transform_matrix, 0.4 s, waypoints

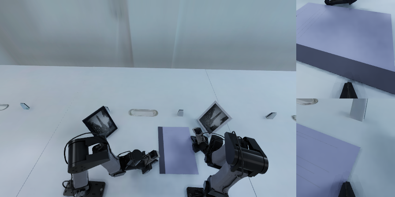R 312 -288 13, 78 38 -50, 46 -89 5, 0. L 155 -51 13, 29 -81 -50, -94 -34 0, 0. Camera -105 -30 828, 68 5 -73, 5 -100 -1
right matrix: 0.426 0.459 0.780 0.312 0.269 -0.887 0.375 -0.288 0.864 0.050 -0.501 0.013; gripper: 0.000
left matrix: 0.168 -0.941 0.293 0.155 -0.474 -0.338 -0.813 -0.051 0.864 -0.003 -0.503 0.013; gripper: 0.000

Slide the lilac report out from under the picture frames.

right matrix: 0.436 0.524 0.732 0.323 0.271 -0.852 0.449 -0.247 0.858 0.003 -0.513 0.009
left matrix: 0.117 -0.975 0.191 0.130 -0.505 -0.224 -0.834 -0.039 0.855 0.001 -0.518 0.009
